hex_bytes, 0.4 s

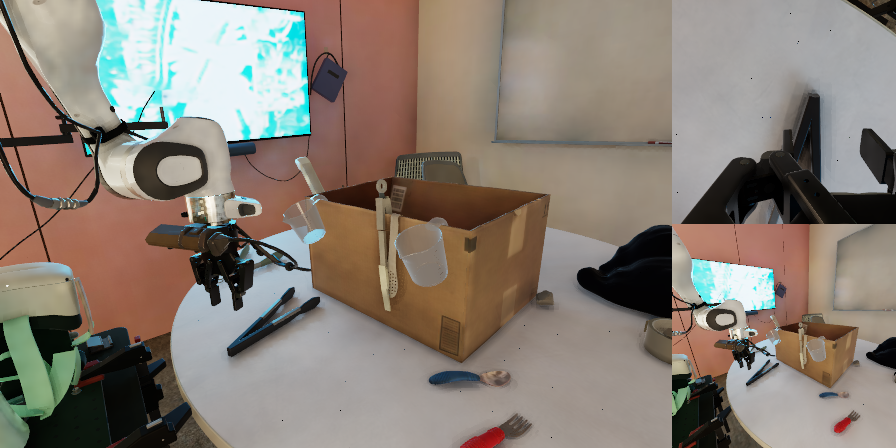R -231 343 632, 1 100 -5, -90 3 44, 54. Camera 460, -1 29 96, 100 5 0

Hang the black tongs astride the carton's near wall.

81281389B7DB77B88C61E
